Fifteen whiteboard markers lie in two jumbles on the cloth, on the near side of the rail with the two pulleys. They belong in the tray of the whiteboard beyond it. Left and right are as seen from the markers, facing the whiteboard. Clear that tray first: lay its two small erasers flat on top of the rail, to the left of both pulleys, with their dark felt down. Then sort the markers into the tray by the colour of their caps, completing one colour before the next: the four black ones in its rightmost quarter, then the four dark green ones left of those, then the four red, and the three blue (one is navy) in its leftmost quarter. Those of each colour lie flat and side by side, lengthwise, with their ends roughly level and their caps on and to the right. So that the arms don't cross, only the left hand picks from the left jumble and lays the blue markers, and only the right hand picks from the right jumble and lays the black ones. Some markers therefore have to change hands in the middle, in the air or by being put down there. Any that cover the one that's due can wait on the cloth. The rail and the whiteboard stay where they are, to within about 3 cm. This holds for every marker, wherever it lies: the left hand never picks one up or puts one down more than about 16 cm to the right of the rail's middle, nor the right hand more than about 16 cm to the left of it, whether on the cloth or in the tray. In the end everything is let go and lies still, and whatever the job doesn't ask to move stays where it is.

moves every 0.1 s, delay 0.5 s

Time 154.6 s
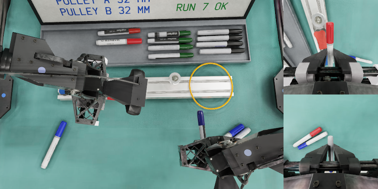C579 R533653245500600501400500496012 L471643283499600506489505401013

R472500504500508499490 L508506534503496502490
R468500504500510500490 L510508536503497502490
R462499505500512500490 L511509543504496502490
R472499505500509500490 L507508534503496502490
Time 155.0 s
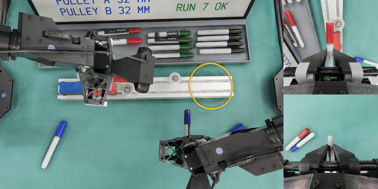C579 R521654246500600502400500509012 L475643296499600509494509401013

R471499505500509500490 L504518529503496502490
R465499504500510500490 L503527527503496503490
R460498504501512500490 L504534529503496503490
R458499506501513500490 L501533524503496503490
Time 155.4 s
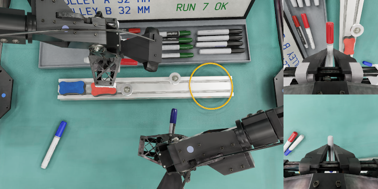C579 R511654247501600502402500519012 L478644305498599513497512401013

R457499506500513500490 L497531516502496502490
R458498506500512500490 L496530509501498502490
R465509506500513500490 L493527506500498503490
R471521506500514500490 L491524505500498503490
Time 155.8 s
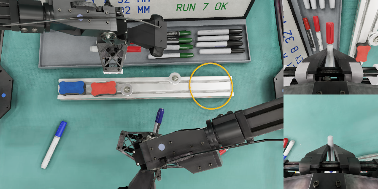C579 R498654248502600503406501533012 L480652315495599516501516401013

R477524504500512500490 L491520505500499503490
R487526504501508500490 L491518505500499503490
R495527503501506500490 L492516504500499503490
R498523502500503500490 L492514504
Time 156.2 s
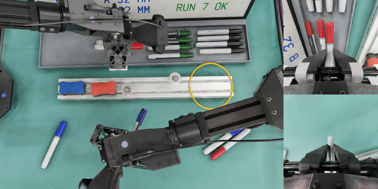C579 R486656249503600503411501546012 L481659317494598518502518402013

R501520501 L492513504
R502513502 L492511504
R502512502 L493509504
R503513502 L496504504500498501490
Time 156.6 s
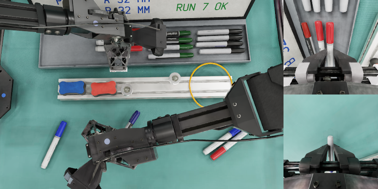C579 R481667251505600504417502556012 L480662318494598518502518402013

R504514503 L497501504500498500490
R504513503 L498500504500498500514
R503513503 L498499504500498500510
R502509502500501499490 L498495504500498499508
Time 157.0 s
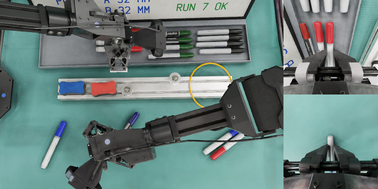C579 R480670250503600504418501557012 L480664318494598518502518402013

R500505502 L499492503
R500504502500500500518 L499482502
R500503502500500500518 L500474500
R500500502500500500514 L498465495500496499511
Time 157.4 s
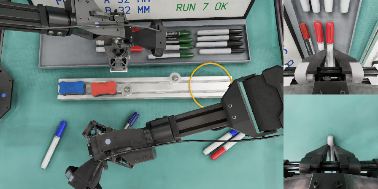C579 R479670250503600504418500557012 L480664318494598518502518402022

R501498503 L495459490499493499511
R501496503 L494464489499492498507
R501490503 L489474480499490498513
R500483503 L484483471498488498513
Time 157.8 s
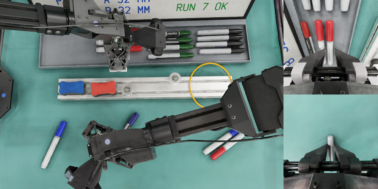C579 R479670250502600503418500557026 L480659318493598518504518402024

R498478502 L479488467498487499507
R505469501499502502507 L476494464498487500500
R514462500499503502507 L474498464498486500500
R518455499499503503500 L474500465498487500500
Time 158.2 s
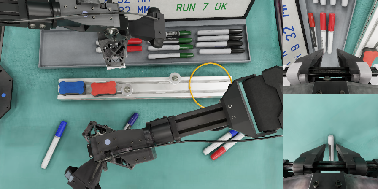C579 R480670250504600504418501557028 L477648314493599516516517403041

R526462497499504503513 L475501467498487500500
R535473496499504503512 L475502468498487500500
R541480493500504503507 L475502467498487500500
R531484494500503503500 L481503476498491500500
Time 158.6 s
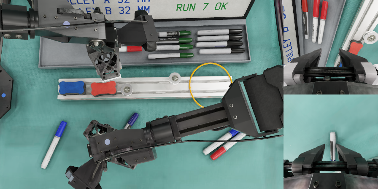C579 R483666251506600504419502558034 L472645303493599513531515406045

R531486494499503502500 L481503476498492500500
R535490496499503502500 L479503474499490500500
R541490496499504502500 L476503470499488500500
R531490495499503502500 L481504476499492500500
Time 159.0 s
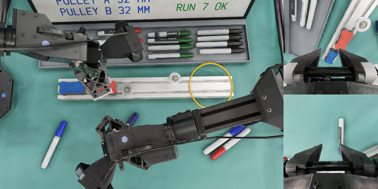C579 R495659251505600504423501564046 L464645290493599509548512413045

R532491495500503501500 L480504477499491500500
R536493496500504501500 L478504475499489500500
R542493495500504501500 L476504470499488500500
R532493495 L480505476499492501500
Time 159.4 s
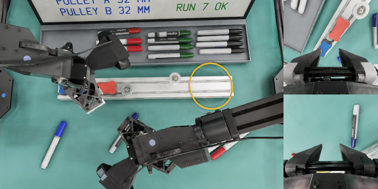C579 R507658250505600504426501567046 L458644281494600507559509419045

R533494496499502502500 L480505478499492501500
R538496497499504501500 L478505476499489501500
R543496497500505501500 L476505471499488500500
R533496496 L480505478500492501500
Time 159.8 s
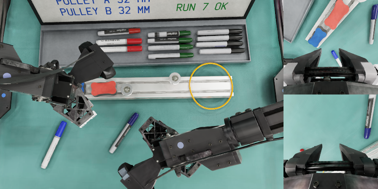C579 R517657249505600505430500571046 L454644274496600505569507427045

R533497496500502500500 L480507478500492501500
R537498498500504500500 L478509477500489501500
R542499498500504500500 L476510474500489500500
R534499497500503500500 L480509479501492501500
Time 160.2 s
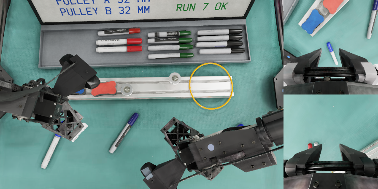C579 R529656249505600505434500575046 L448644264498600503578504437045

R529502498 L484515486501493501500
R525504499500502500500 L487518491501493501500
R523505499500502500500 L489520494501494502500
R520505499500502500500 L489519496502496502500
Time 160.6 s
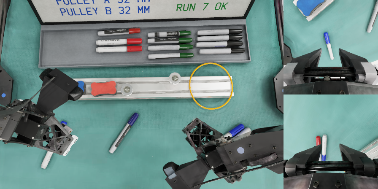C579 R542655248505600505438499578046 L442645254500600501586501449045

R517504499 L489519498502496503500
R514504500 L490517499502497503500
R513503500500501500500 L490516500502497503500
R512503500 L490516500503497503500
